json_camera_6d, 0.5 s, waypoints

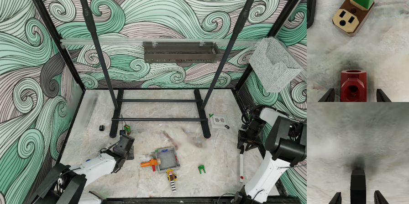R 494 253 843, -13 85 51, 94 27 -20, 38. L -153 268 837, -3 14 99, 100 -6 4, 51. Camera 844, 1 -63 -78
{"right": {"position": [0.494, 0.253, 0.843], "rotation": [0.312, -0.453, 0.836, 0.941, 0.270, -0.205], "gripper": 0.038}, "left": {"position": [-0.153, 0.268, 0.837], "rotation": [-0.068, -0.989, 0.133, 0.997, -0.063, 0.040], "gripper": 0.051}}

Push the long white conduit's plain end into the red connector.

{"right": {"position": [0.495, 0.250, 0.841], "rotation": [0.310, -0.473, 0.825, 0.942, 0.267, -0.201], "gripper": 0.000}, "left": {"position": [-0.155, 0.272, 0.840], "rotation": [-0.064, -0.987, 0.148, 0.997, -0.058, 0.045], "gripper": 0.000}}
